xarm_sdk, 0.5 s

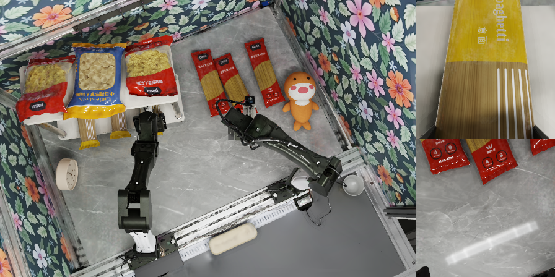R 251 -195 220, 22 -11 -97, -42 -91 1, 94. L 484 102 86, 70 -20 -69, -27 -96 0, 73. Camera 51 44 1524, 17 -7 -98, -41 -91 0
right.set_servo_cartesian([250.9, -194.9, 220.1, 179.5, -14.5, -24.7])
right.set_gripper_position(846)
left.set_servo_cartesian([484.0, 102.0, 86.3, -179.6, -46.7, -16.1])
left.set_gripper_position(654)

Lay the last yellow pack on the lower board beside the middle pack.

right.set_servo_cartesian([250.7, -193.0, 218.4, 180.3, -13.8, -24.8])
right.set_gripper_position(850)
left.set_servo_cartesian([485.4, 106.7, 78.1, -178.6, -46.9, -15.9])
left.set_gripper_position(502)
